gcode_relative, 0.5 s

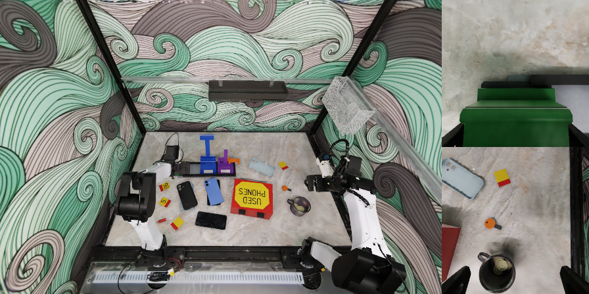R 266 -367 190, 52 2 -85, 6 -100 1, 93. L 426 287 48, 54 2 -84, 3 -100 0, 91. Camera -120 60 894, 64 0 -77, 0 -100 1

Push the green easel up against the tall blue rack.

T2 G91 G1 X8.7 Y-4.2 Z77.6 A-7.3 B0.4 C-17.3 S91.0
